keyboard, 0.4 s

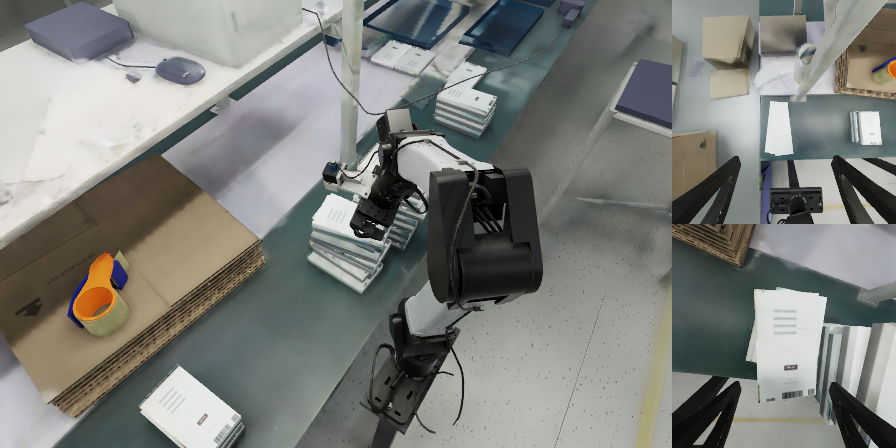R 70 640 550, -25 92 29, 38 -19 91, 93. L -468 412 -116, -40 87 30, 58 -1 81, 94. Camera 834, 1 77 63, 100 -1 0

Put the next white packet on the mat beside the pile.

R> f1 w1
